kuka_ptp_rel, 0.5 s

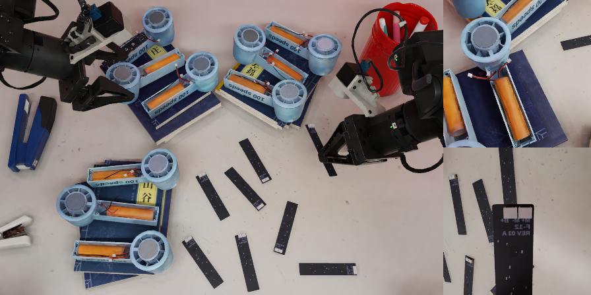R joints 6 88 62 -56 -35 -8, 275 -183 117, 5 58 -82, 29 -79 -54, 19. L joints -6 104 84 -47 45 62, 394 142 167, 19 -74 -65, -97 -22 -4, 74. Camera -2 -3 711, 44 -2 -90, -2 -100 1

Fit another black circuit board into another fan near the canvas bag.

R: PTP_REL {A1 1.73, A2 0.68, A3 -0.28, A4 -0.07, A5 -14.11, A6 4.25}
R: GRIP(0.0)
L: PTP_REL {A1 -1.87, A2 -10.66, A3 -17.99, A4 16.86, A5 12.03, A6 5.05}
L: GRIP(74.0)
